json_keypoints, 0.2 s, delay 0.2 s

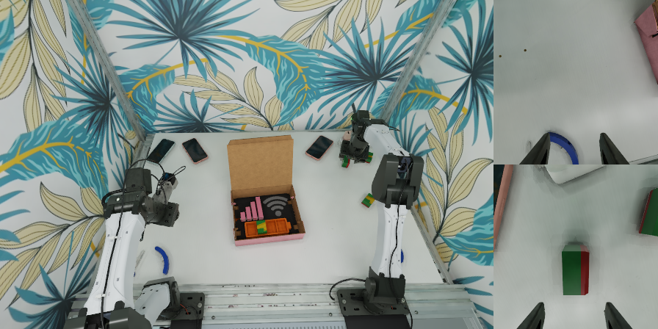R 524 -368 60, 23 -8 -97, -33 -94 0, 52. L 232 311 171, 40 -11 -91, -26 -97 0, 45. Camera -128 65 859, 62 0 -78, -2 -100 -2
{"right": {"points": [496.3, -358.6, 176.3, 535.4, -333.5, 59.8, 511.7, -401.9, 59.6]}, "left": {"points": [183.8, 324.0, 279.7, 223.9, 279.5, 170.9, 240.7, 341.8, 170.7]}}

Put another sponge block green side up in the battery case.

{"right": {"points": [497.0, -360.0, 179.2, 537.4, -335.9, 63.2, 513.8, -403.4, 63.0]}, "left": {"points": [183.6, 324.1, 279.6, 223.5, 279.6, 170.6, 240.5, 342.3, 170.6]}}
